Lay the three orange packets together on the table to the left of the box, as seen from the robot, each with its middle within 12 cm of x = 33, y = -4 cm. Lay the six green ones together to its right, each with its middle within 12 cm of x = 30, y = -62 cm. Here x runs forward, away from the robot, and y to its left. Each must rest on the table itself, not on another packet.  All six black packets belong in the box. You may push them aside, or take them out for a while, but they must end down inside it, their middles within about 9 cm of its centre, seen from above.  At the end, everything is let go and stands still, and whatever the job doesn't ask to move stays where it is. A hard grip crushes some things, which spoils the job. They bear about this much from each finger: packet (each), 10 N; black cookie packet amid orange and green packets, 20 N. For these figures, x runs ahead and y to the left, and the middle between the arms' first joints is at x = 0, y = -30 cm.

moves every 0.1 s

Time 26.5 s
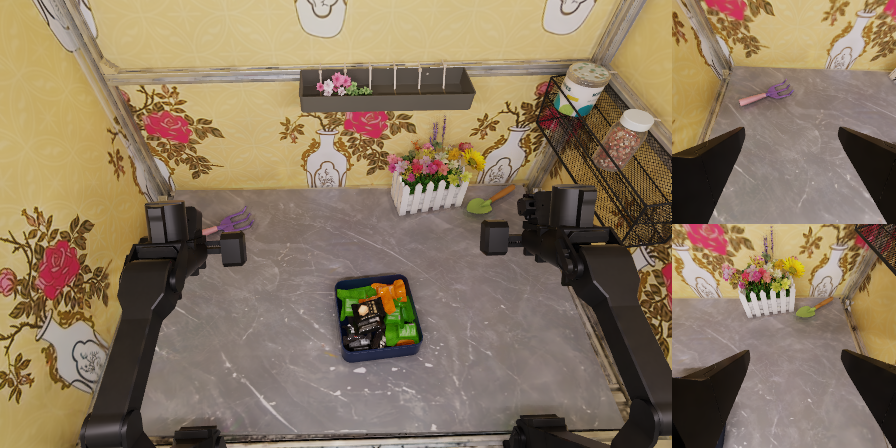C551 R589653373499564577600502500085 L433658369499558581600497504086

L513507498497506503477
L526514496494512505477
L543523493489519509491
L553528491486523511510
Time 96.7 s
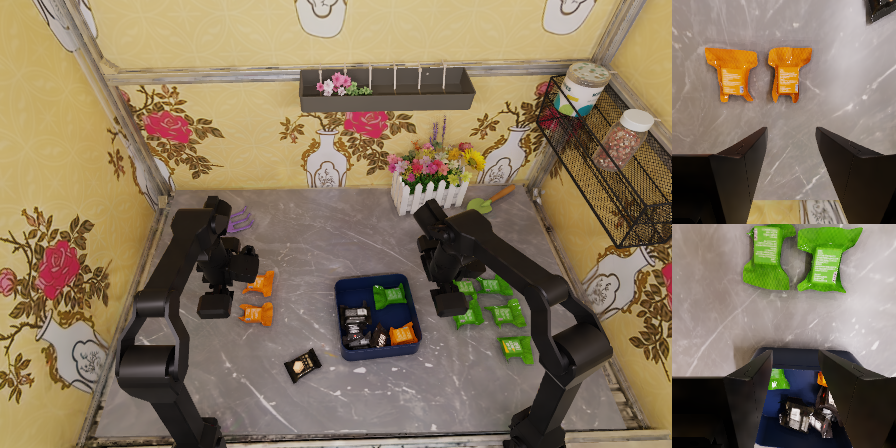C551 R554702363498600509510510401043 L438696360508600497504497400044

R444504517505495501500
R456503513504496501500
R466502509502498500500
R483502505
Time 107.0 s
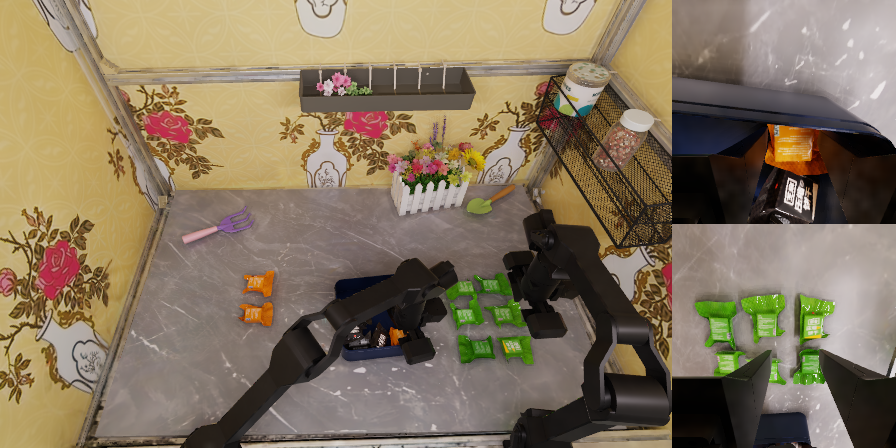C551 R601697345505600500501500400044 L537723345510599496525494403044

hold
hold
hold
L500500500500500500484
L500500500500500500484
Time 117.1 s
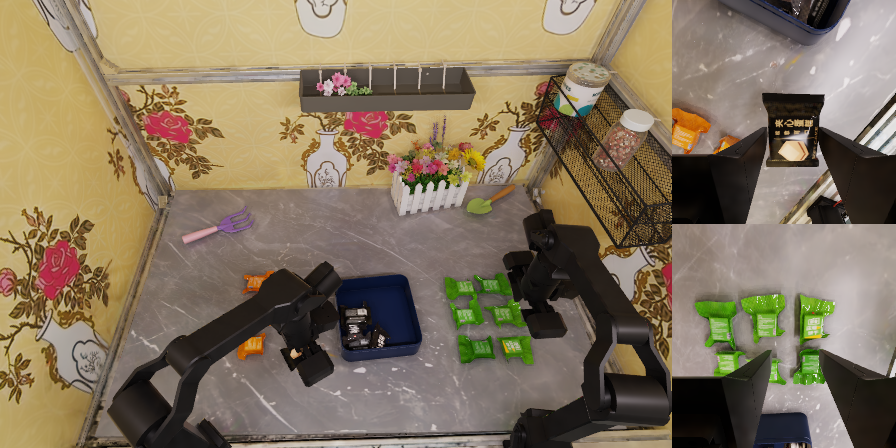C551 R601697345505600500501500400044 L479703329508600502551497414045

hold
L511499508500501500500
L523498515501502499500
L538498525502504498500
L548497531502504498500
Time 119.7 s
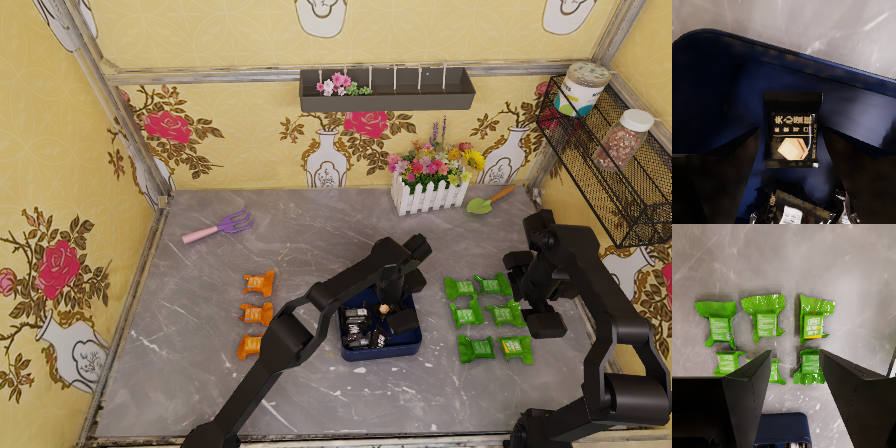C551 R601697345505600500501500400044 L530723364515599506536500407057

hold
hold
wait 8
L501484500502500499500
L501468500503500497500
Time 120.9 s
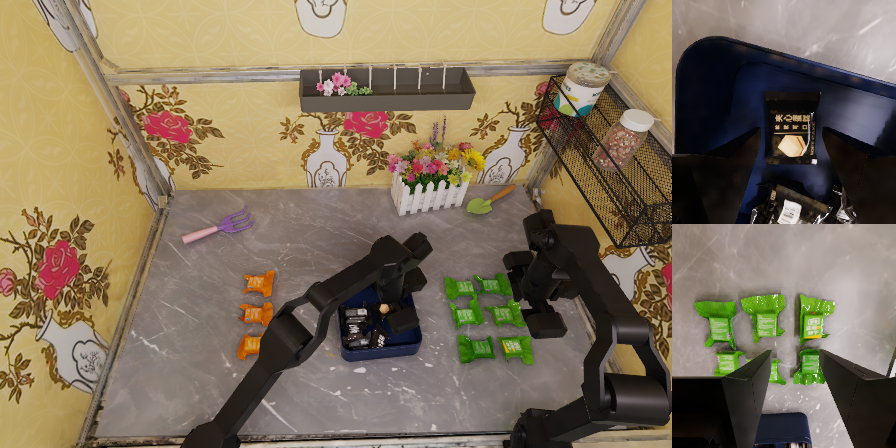C551 R601697345505600500501500400044 L531719364516598507536501407057

L495448501505500495500
L488439501506501494500
L463456500499501502500
L442478499492501509500
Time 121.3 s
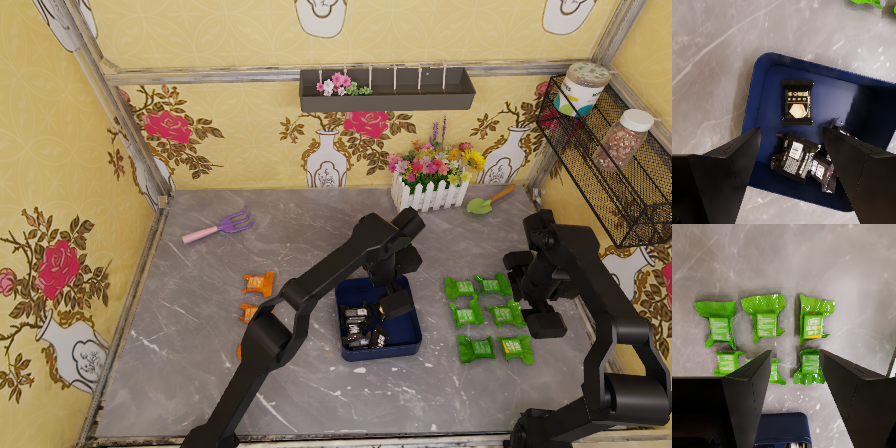C551 R601697345505600500501500400044 L522700364518598509535502406057

L429494499492501509500
L430497499496501504500
L430499499499501502500
L430498499499501502500
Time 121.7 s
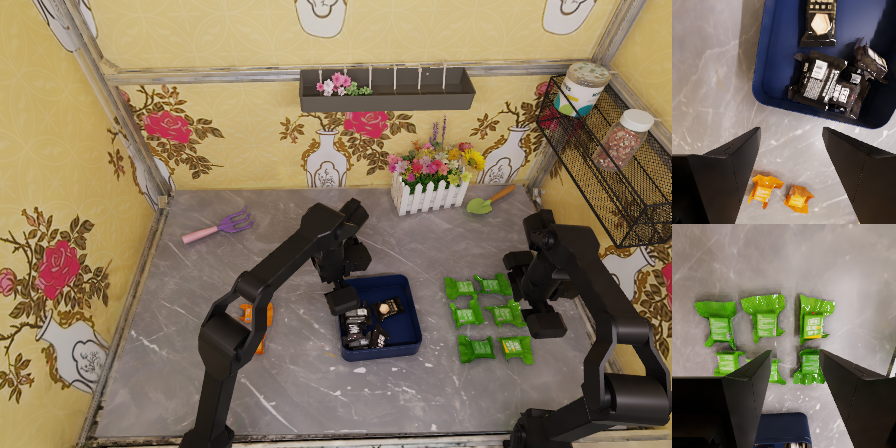C551 R601697345505600500501500400044 L493698363512599503534498406057

L430498499499501502500
L430499498498502502500
L430499498
L430498498499501501500
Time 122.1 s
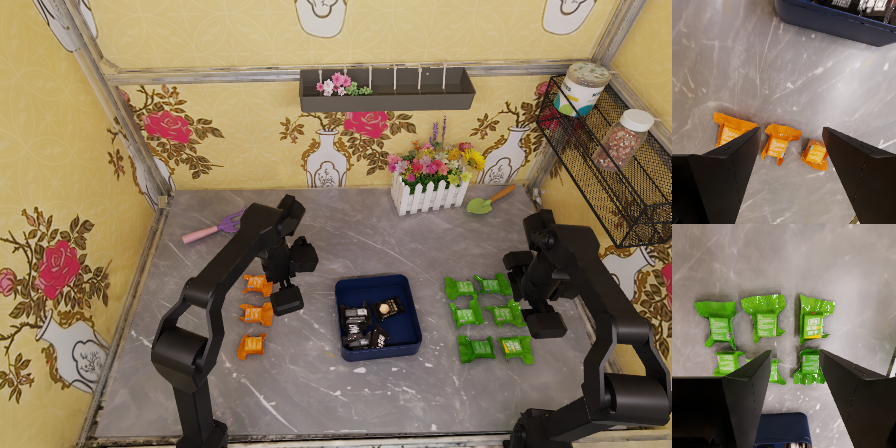C551 R601697345505600500501500400044 L465697362511599500532497405057

L430498499499501502500
L432499499498501502500
L445499499
L458499499499501501500
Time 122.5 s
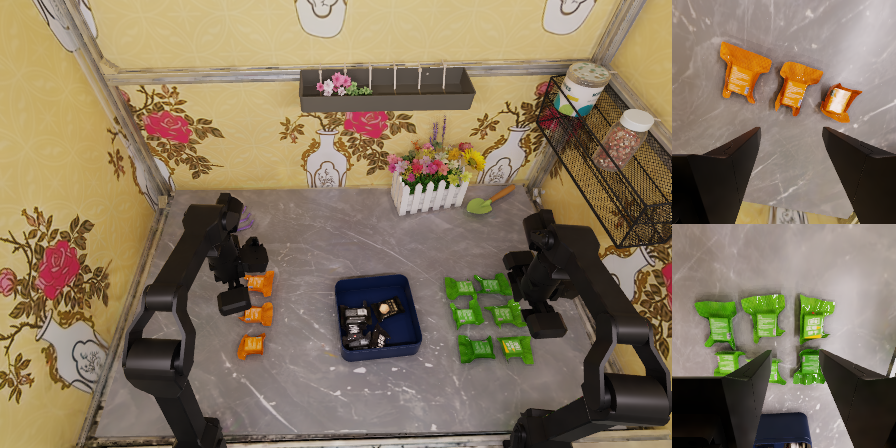C551 R601697345505600500501500400044 L441696362509600498531496405057

L479499499
L493499499
hold
hold
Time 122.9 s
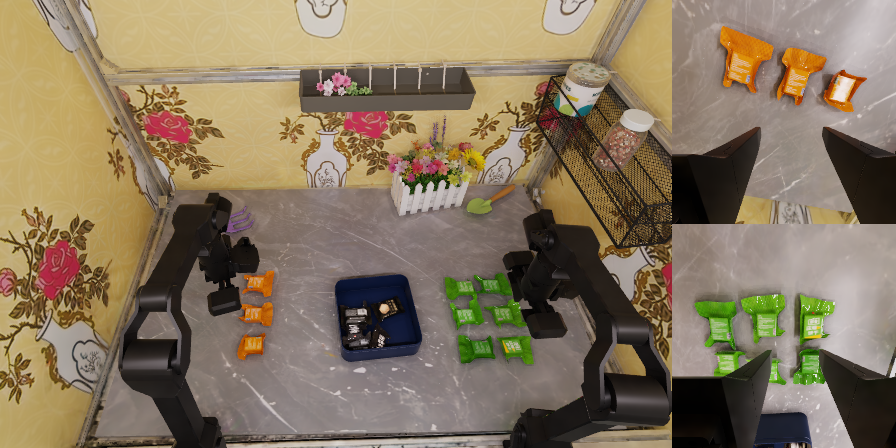C551 R601697345505600500501500400044 L438696362509600498530495405057

hold
hold
hold
hold
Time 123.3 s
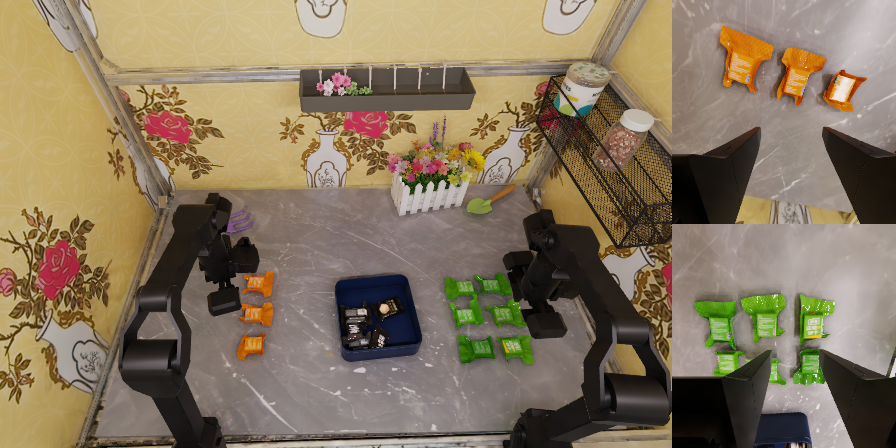C551 R601697345505600500501500400044 L438696362509600498530495405057

hold
hold
hold
hold
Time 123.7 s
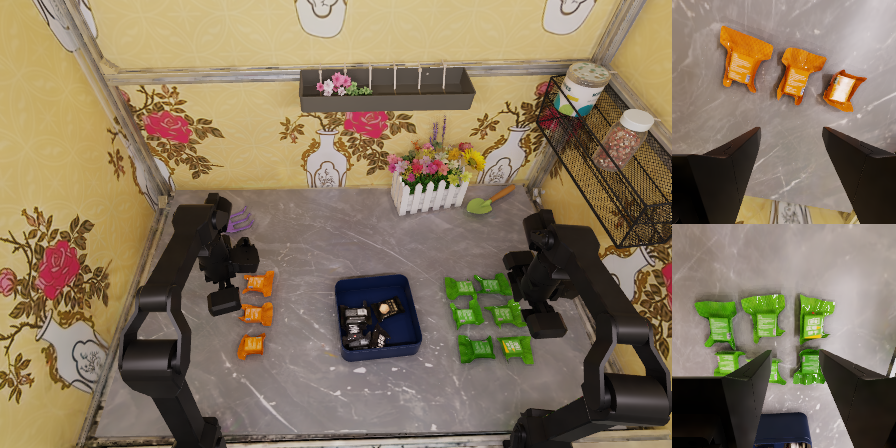C551 R601697345505600500501500400044 L438696361509600498530495405057

hold
hold
hold
hold
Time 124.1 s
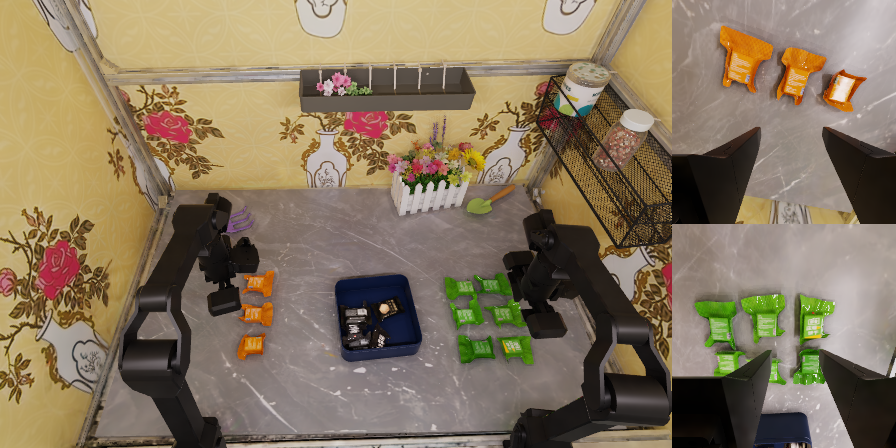C551 R601697345505600500501500400044 L438696361509600498530495405057

done
